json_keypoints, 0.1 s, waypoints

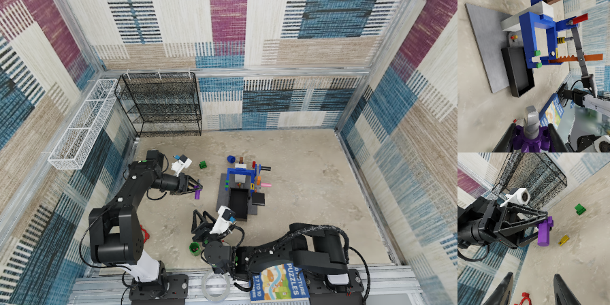R 195 151 182, 92 39 -7, 19 -58 -79, 41. L 300 169 177, 7 -84 -54, -25 -54 81, 31. Camera -112 48 915, 62 0 -79, -3 -100 -2
{"right": {"points": [84.8, 104.0, 190.0, 189.3, 168.4, 206.1, 200.7, 133.3, 157.9]}, "left": {"points": [292.1, 269.7, 241.5, 294.1, 155.2, 197.6, 306.6, 182.3, 156.7]}}

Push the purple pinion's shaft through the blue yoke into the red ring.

{"right": {"points": [96.4, 108.5, 177.5, 203.3, 168.6, 194.5, 213.4, 133.4, 145.7]}, "left": {"points": [292.3, 270.3, 241.8, 298.1, 163.8, 185.9, 303.0, 174.5, 169.7]}}
